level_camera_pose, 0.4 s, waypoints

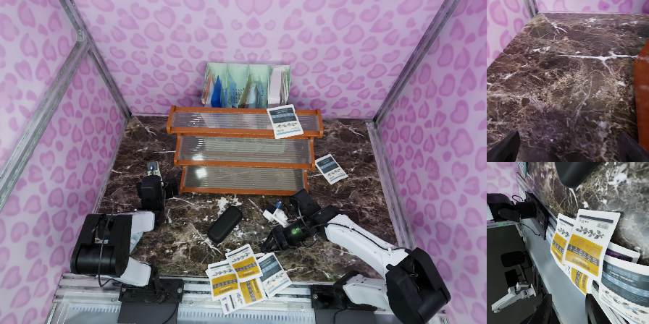R 69 852 210, -76 57 -30, 54 82 19, 32. L -328 912 481, -22 53 82, 97 9 21, 90. Camera 973, -1 85 53, 100 1 0
R517713303424557470554582519032 L418728370478553582597509521090

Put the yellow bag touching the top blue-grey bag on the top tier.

R512733299424557470554582519032
